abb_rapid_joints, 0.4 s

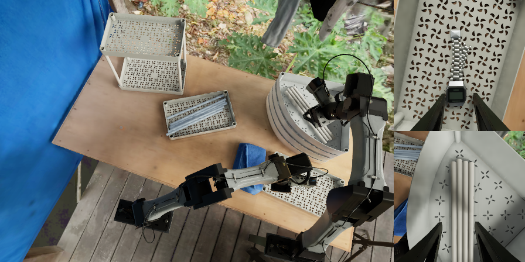R joints 0 117 118 -73 -16 -40, 457 -232 194, 30 28 -91, 68 -74 0, 58. L joints -62 137 111 -44 10 24, 230 -209 19, -1 -38 -93, -100 -4 2, 49. Camera 20 89 1021, 32 7 -94, 21 -98 1
T_ROB_R: MoveAbsJ [0.0,117.5,118.3,-72.9,-16.3,-39.7], vmax, fine, tool0;
T_ROB_R: g_MoveTo 58.0;
T_ROB_L: MoveAbsJ [-61.6,137.2,111.1,-44.4,10.5,24.4], vmax, fine, tool0;
T_ROB_L: g_MoveTo 49.4;

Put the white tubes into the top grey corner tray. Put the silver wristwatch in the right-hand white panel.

T_ROB_R: MoveAbsJ [0.1,128.1,148.3,-90.6,-16.0,-39.7], vmax, fine, tool0;
T_ROB_R: g_MoveTo 58.4;
T_ROB_L: MoveAbsJ [-61.4,123.3,102.9,-46.5,10.8,24.9], vmax, fine, tool0;
T_ROB_L: g_MoveTo 50.4;
